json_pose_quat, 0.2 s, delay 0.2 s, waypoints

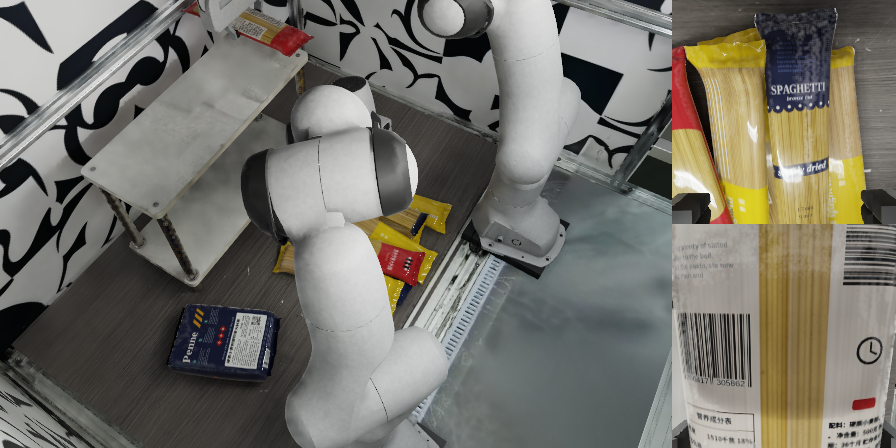R 640 -192 399, -17 1 -98, 5 -100 -2, 70. L 291 -145 144, -17 -2 -99, 4 -100 1, 78. Camera -109 516 1177, 32 -43 -84, -82 -57 -2
{"right": {"position": [0.640, -0.192, 0.399], "rotation": [0.007, -0.996, -0.024, 0.087], "gripper": 0.070}, "left": {"position": [0.291, -0.145, 0.144], "rotation": [0.006, 0.996, 0.017, -0.086], "gripper": 0.078}}

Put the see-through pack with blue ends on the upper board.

{"right": {"position": [0.638, -0.183, 0.424], "rotation": [-0.002, -0.996, -0.026, 0.085], "gripper": 0.062}, "left": {"position": [0.293, -0.181, 0.127], "rotation": [0.002, 0.996, 0.025, -0.087]}}
